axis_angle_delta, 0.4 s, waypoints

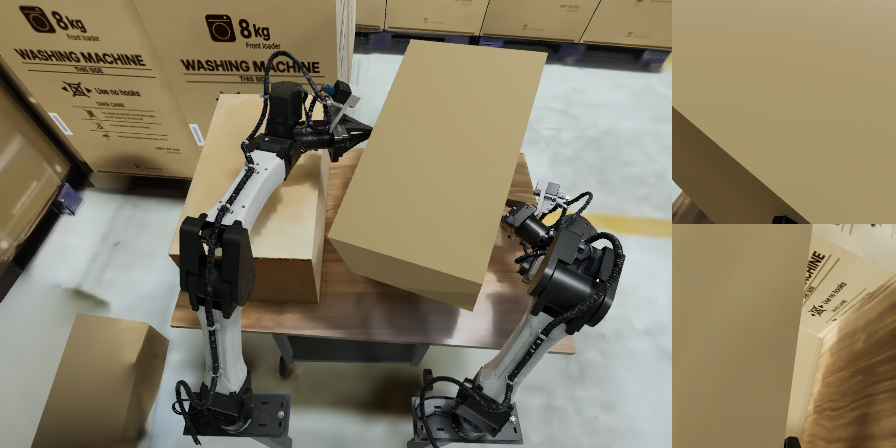R 443 -326 154, 78 62 1, 25 -30 -92, 0. L 488 -35 321, 23 -96 -15, -97 -24 4, 0. Camera -117 5 891, 55 3 -83, 3 -100 -2

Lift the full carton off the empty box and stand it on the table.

right position: -1.0 2.2 -4.8; rotation: 0.32 0.56 0.77 7.2
left position: -2.1 -4.0 -1.2; rotation: -0.15 -0.36 -0.92 8.4
